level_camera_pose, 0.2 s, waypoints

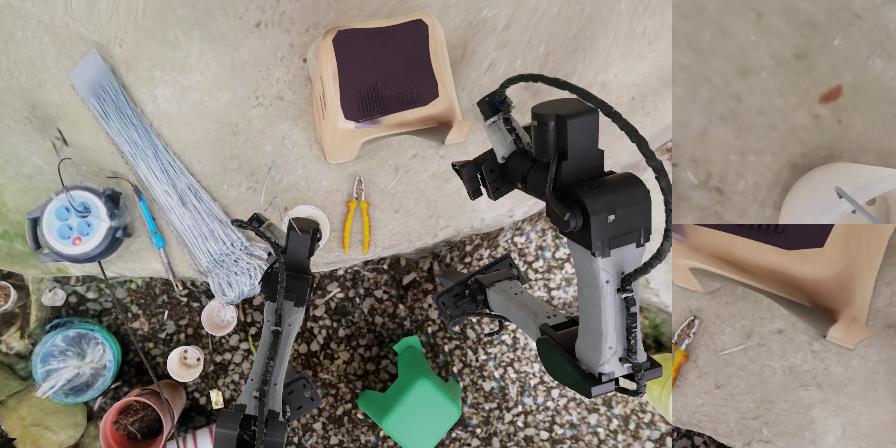R 239 659 139, -25 88 41, 86 1 51, 93. L -99 928 2, -16 91 37, 69 -17 70, 46. Camera 982, 0 100 4, 100 0 0
R560665285475588541586501551093 L475732250484591537569483570046

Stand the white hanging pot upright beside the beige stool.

L475733250485592536570484570045
